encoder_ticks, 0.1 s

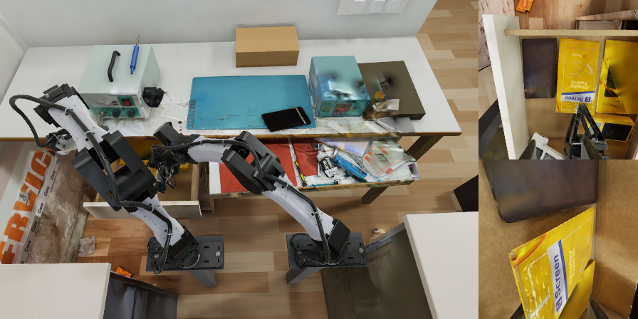R joints 55 150 112 -12 -26 -111, 297 350 -17, -3 73 -68, 8 68 73, 44. L joints 42 104 94 -78 -2 -48, 250 438 155, -1 6 -100, 100 0 -1, 33. Camera -162 43 871, 48 1 -87, -2 -100 -2
2672,3754,3324,1908,1752,782,44,2522,3230,3116,1156,2022,1501,33

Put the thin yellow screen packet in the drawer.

2680,3799,3418,1787,1819,754,55,2522,3230,3116,1156,2022,1501,32
